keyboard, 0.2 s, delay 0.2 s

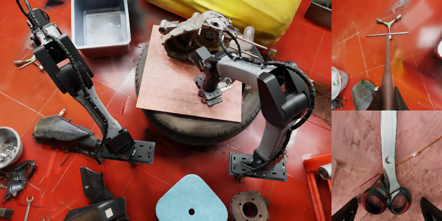R 165 834 386, -1 100 -2, 40 -1 -92, 92. L -503 778 564, -56 80 24, 67 26 69, 18. Camera 1066, 0 93 36, 100 0 0

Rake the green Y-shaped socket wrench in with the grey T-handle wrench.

R> d3 r15 w3 e1 L> a13 f13 w4 i2 x15
